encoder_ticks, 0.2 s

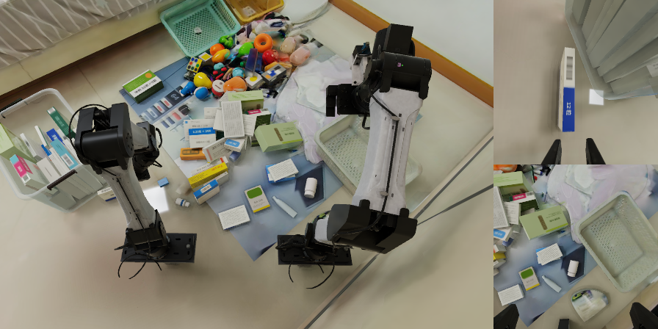R joints -13 77 98 -83 -5 -11, 277 -274 471, 48 -2 -88, -1 -100 2, 95. L joints 12 114 45 -18 -41 -105, 252 397 117, -10 66 -75, 89 39 22, 23. Camera -165 -33 998, 47 1 -88, 2 -100 0
1900,2921,3163,1101,1992,1919,95,2188,3348,2561,1845,1578,850,23

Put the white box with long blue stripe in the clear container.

1900,2921,3163,1101,1992,1919,95,2190,3351,2563,1820,1568,854,24
